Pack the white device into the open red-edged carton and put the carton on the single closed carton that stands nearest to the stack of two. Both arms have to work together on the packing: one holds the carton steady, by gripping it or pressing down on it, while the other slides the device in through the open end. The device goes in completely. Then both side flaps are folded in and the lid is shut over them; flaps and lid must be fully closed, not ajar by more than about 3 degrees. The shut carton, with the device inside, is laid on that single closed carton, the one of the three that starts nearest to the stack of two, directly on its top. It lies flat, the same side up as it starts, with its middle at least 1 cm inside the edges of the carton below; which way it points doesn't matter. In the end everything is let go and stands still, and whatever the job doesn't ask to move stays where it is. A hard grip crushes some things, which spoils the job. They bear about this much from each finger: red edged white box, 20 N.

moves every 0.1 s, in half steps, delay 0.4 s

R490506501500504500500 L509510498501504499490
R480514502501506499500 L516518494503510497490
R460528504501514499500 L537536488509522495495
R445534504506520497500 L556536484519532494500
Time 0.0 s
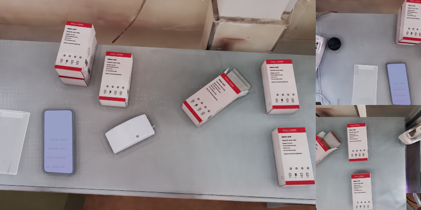C571 R590625300499590544600503496094 L414623308503588548600498497094

R459516502510522496500 L554518491523532493500
R462512505514528495500 L557514500527534491500
R458516511516534497500 L558520504529536493500
R454524509513534496500 L562530500525538491500
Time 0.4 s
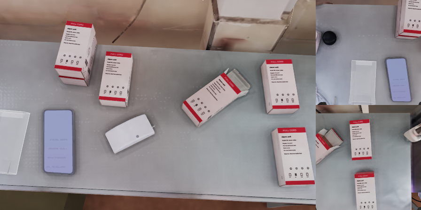C571 R585630301499591541600503496094 L415631305505590544600497495085

R450528510514536498500 L565526498527540491500
R453528513516540497500 L566524502530542489500
R457526512516538497500 L565524500529540490500
R457528515516540497500 L567524499527542489500
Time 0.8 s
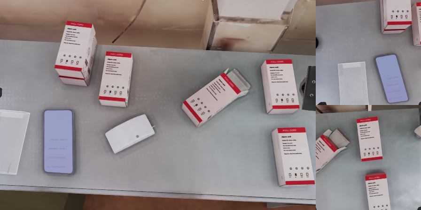C571 R574636301503591542599501489094 L423639301515587547598494481085

R454534517514540495500 L569526499530542489500
R455538516512538495500 L565522498527540489500
R454540515512538495500 L568524498529542487500
R454540515512540495500 L569522499529542487500
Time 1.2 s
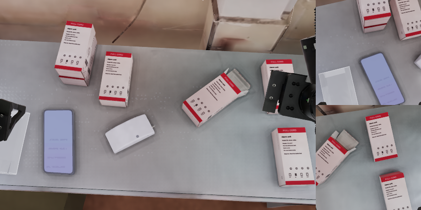C571 R563642302509589545598500479094 L431648298526583549593491465085

R458536513512536495500 L565522498529540487500
R454540512510536493500 L568522495529540487500
R453536513513538494500 L570522496530542486500
R453530513513534494500 L567520496529540487500
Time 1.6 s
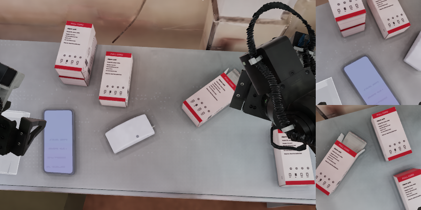C571 R553648303516588545594500467094 L439656295537579548586490450085

R448524517516534497500 L567520496530540486500
R447518519517534498500 L568518495532540485500
R450516516516532497500 L567518493530540486500
R458516513514528495500 L562510498529536484500
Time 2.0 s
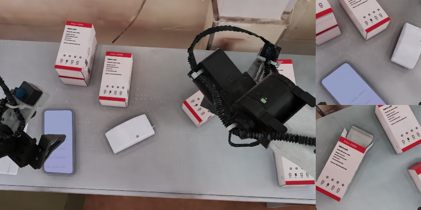C571 R543658304525587543589496455094 L447666292548575545576490436085

R473510509512524492500 L555502501528532486500
R483504505510520491500 L548500502525528486500
R491500502508518490500 L542498502522526488500
R497500497505514488500 L538496501519522488500
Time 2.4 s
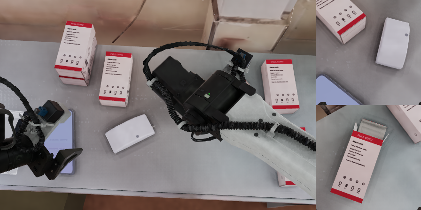C571 R532665306530585543583499444094 L455674289558570541564491424085

R504498496502512487500 L534490502518520490500
R506496495501508486500 L530490500516518491500
R507496496501508486500 L528492499515518492500
R506496495502506485500 L529496496513518491500
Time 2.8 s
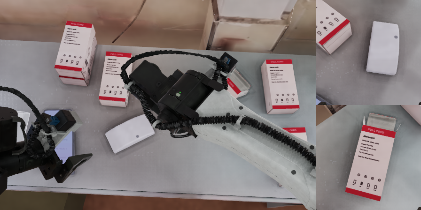C571 R525668308532584543577503437094 L460678288564566539557494418085

R506498495502506485500 L529498493512518492500
R510496493499506484500 L526494496512516492500
R513492494499504484500 L523488498512514492500
R517490495499502484500 L518484500512512492500
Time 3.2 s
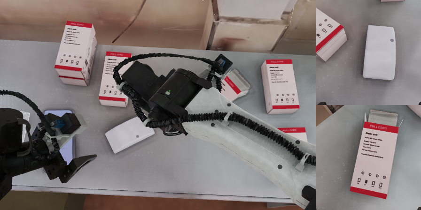C571 R523669308533584543575504433094 L462680288567563539553496415085

R519490494499502484500 L514486498509512492500
R519490494499502484500 L516486497507512493500
R519490494499502484500 L514488495507512493500
R517492492498500486500 L511490498506508495500
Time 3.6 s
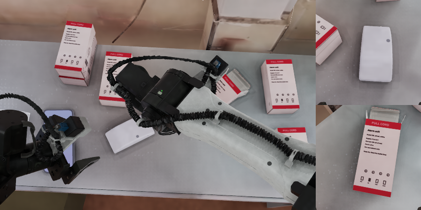C571 R522670309534584543573505432094 L464681288568562538550497414085

R516494491498500489500 L509494498504506496500
R513496494499500493500 L504496499
R507498496
hold
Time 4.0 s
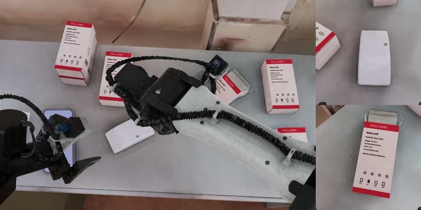C571 R522670309537583543573503431094 L465680288571560537548498412085

hold
hold
hold
R498508504501502501500 L504502507500498500500
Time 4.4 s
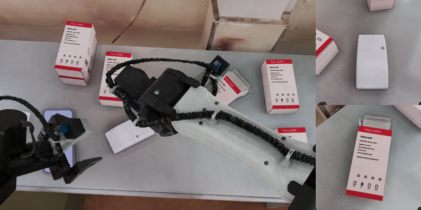C571 R524669308540581542573500431094 L466679288573558536546499411085

R501516510503506500500 L509504513503496500500
R507542520507514499500 L522514521504496499500
R514568530509522498500 L531522531507492499500
R518586538509524498500 L535536533504490499500
R525594540507524496500 L536538537506488497500
R522572534507520499500 L524522538507486496500
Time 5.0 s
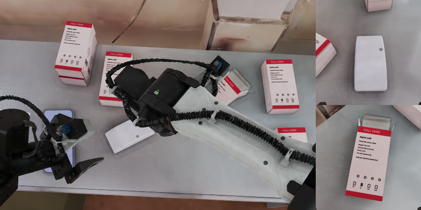C571 R524670308541581542572500431094 L468680288574558535544499410085

R518560526508514500500 L519516539507486496500
R516554523507510502500 L518514538509486495500
R515546519504506502500 L513512529506488497500
R516548518503506500500 L509514525506488497500
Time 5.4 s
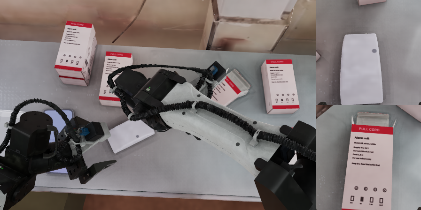C571 R526681312548578539565498424094 L474688288574560531541498409085

R519546515 L506508527506488497500
R518542514 L504514523504490499500
R518542511 L502514520503490500500
R516538512 L500512518501490499500
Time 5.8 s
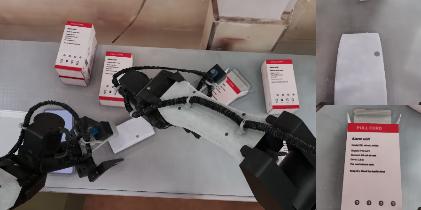C571 R527687314550577539562499422094 L477693290574559533542498409085

R515536511 L499512517501490499500
R517534509 L499512514500490500500
R515530508 L498508513500490500500
R518530508 L498508513499490501500
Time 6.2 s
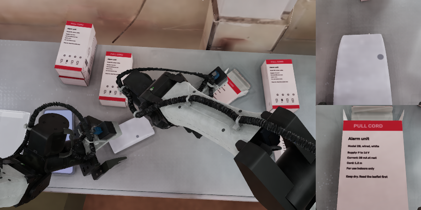C571 R529691315550577539561500421094 L478695291574559534542499409085

R519530507497500497500 L497514511499490501500
R518528505 L495514510497490503500
R517524504 L494508511499490501500
R514518504 L494502514499490501500
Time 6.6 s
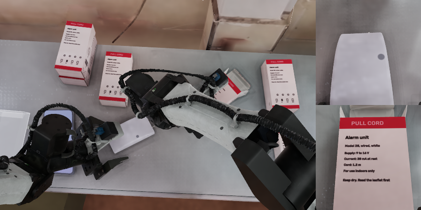C571 R529694316550577539560502420094 L479697291574558534542499409085

R514516504 L494502514499490501500
R514516504 L494502511499490501500
R514516504 L494502511499490501500
R513514502 L494502511499490501500
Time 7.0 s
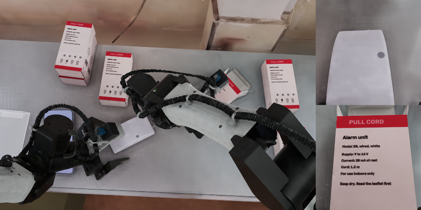C571 R530696316550577539560502420094 L479698291574559533542499409085

R507510502 L497502508500494500500
R501504501 L497500506
L500500503
hold
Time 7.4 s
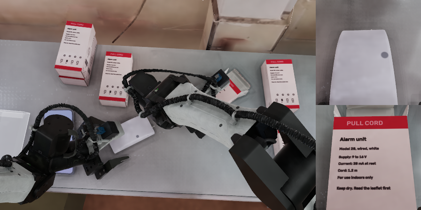C571 R531697316551577539560501420094 L479699292573559535544499410085

hold
hold
hold
R501500499500500500495 L500500500500500500495
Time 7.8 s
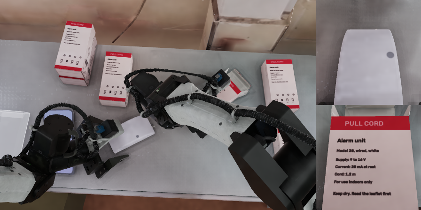C571 R531698316551577538561500420094 L478699293572559536546499411085

R501500499500500500495 L499502499500500500495
R501500499500500500494 L500500500500500500494
R500500500500500500494 L499502499499500501494
R500498500500500500494 L499502499499500501494
R499498501500500500494 L499502499499500501494
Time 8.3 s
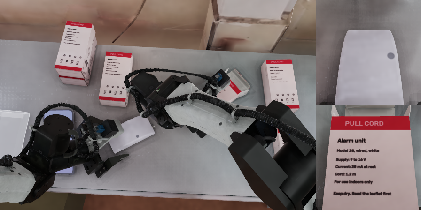C571 R532698316551577538561500420091 L479699293572559536546499411081

R500498500500500500494 L499502499499500501494
R500498500500500500494 L499502499499500501494
R500498500500500500494 L499502499499500501494
R500498500500500500494 L499502499499500501494
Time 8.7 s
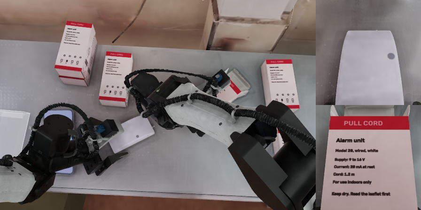C571 R532698316551577538561500420082 L479699293572559536546499411072

R500498500500500500494 L499502499499500501494
R500500500500500500494 L499502499499500501494
R500500500500500500494 L499502499500500500494
R500498500500500500494 L500500500500500500494
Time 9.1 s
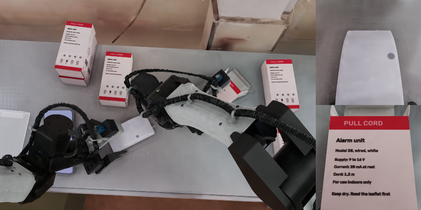C571 R532698316551577538561500420073 L479699293572559536546499411063

L500500500500500500494
L500500500500500500494
L500500500500500500495
R500498500500500500507 L500500500500500500495
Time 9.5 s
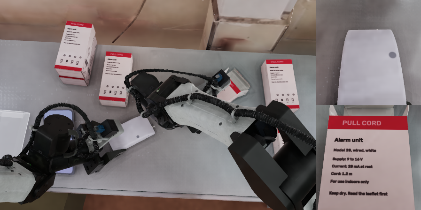C571 R532698316551577538561500420065 L478699293572559536546499411055

R500500500 L500500500500500500507
hold
hold
hold
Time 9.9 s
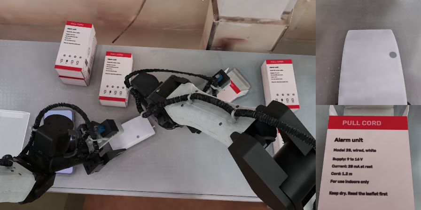C571 R532698316551577538561500420065 L478699293572559536546499411054

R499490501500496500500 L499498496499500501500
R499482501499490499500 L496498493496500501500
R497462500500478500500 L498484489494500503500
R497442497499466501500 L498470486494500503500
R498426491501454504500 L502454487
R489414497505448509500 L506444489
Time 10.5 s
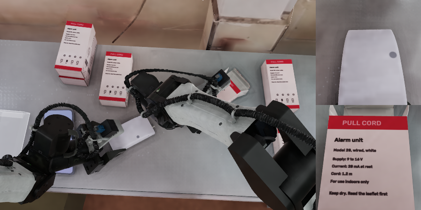C571 R532698316551577539561499421065 L478699293572559536546499411054

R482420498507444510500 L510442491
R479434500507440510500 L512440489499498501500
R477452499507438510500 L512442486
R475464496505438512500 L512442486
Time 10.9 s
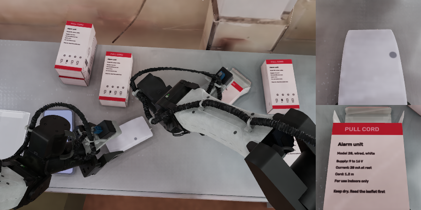C571 R534693314547577543572494431065 L477694291571561536546498411054

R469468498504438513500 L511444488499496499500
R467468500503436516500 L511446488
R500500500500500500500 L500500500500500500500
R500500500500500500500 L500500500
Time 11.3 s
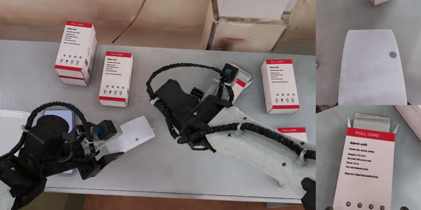C571 R537685311535577554588493453063 L479686288571561535546499411054

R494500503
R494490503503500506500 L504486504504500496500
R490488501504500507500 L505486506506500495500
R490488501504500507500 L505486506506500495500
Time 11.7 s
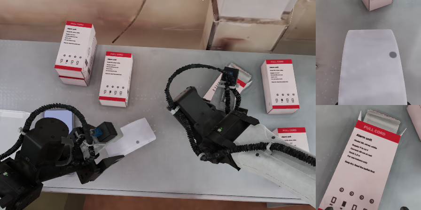C571 R538684309526578557595490470063 L479683286570563534546497411054

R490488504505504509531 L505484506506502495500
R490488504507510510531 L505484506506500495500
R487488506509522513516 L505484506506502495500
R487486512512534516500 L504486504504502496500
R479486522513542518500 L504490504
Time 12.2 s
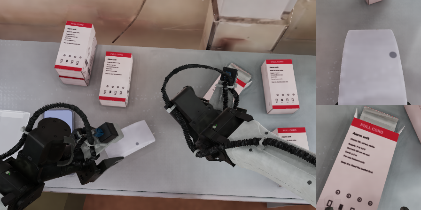C571 R539685309528578556594488469070 L479684285569564534546497411054

R473490524515546516500 L506492503
R476502521512540513500 L506492503
R482510519511534512500 L504492504
R491522517508524509500 L504492504
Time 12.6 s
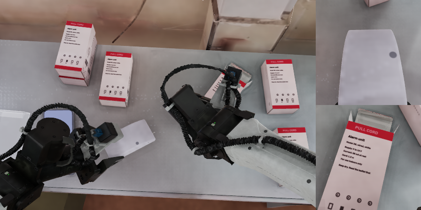C571 R538684310530578555591493460093 L479683285569563534546497411054

R495530518507516507500 L504492504
R496534520505510506500 L506494503
R493534522507506507500 L504494502
R498532521505506506500 L503496503
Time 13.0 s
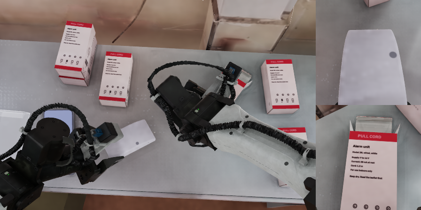C571 R535684313535578553583500445093 L479683285570563534546497411054

R502534517504504504500
R502534511
R502534509
R502534509
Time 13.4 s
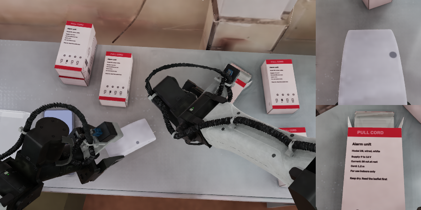C571 R535688314535577552581502442093 L479683286570562534546497411054

R502528509
R504528507
R504528507500502500500
R504526504
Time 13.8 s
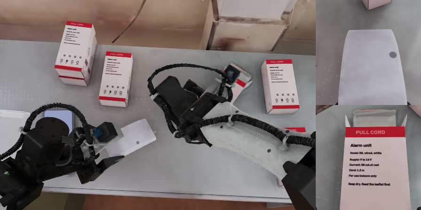C571 R535691315535577553581503441093 L479682286570562534546497411054

R504524504
R503518503
R503516503
R503516503
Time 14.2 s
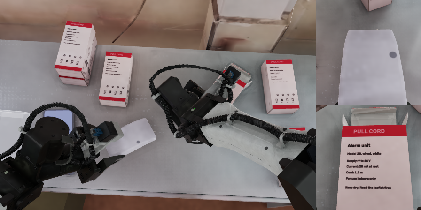C571 R536693316536577553580504440093 L479682286571562534545498411054

R503516503
R503514503
R501510501
hold
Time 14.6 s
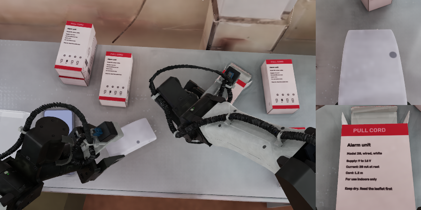C571 R536694316536577553580504440093 L479682286571562534545498411054

hold
hold
hold
R504504499497500497495
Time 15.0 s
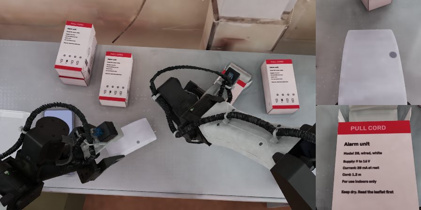C571 R536696316536577552580503440093 L479682286570562534545498411054

R510508499495500494495
R513512499493500493494
R511508501496500493494
R506502500497500494494
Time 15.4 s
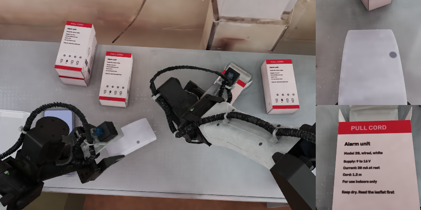C571 R536696317536577552580504440092 L479682286570562534545498411054

R503496500500498497494
R501494501500500497494
R501494501499500499494
R501494501500500500494
